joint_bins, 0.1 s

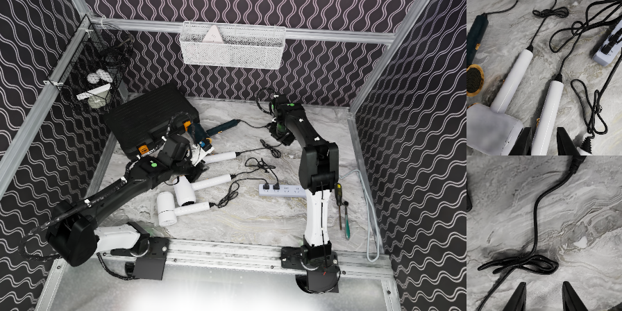R joints 15 127 110 -64 9 52, 459 -209 90, 20 -12 -97, -61 -79 -2, 34. L joints -31 69 49 -27 13 12, 269 94 172, 45 -53 -72, -76 -65 1, 26. Camera -163 -30 988, 51 2 -86, 7 -100 1

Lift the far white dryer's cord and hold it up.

128 129 129 129 130 126 94 128 128 128 128 128 128 70
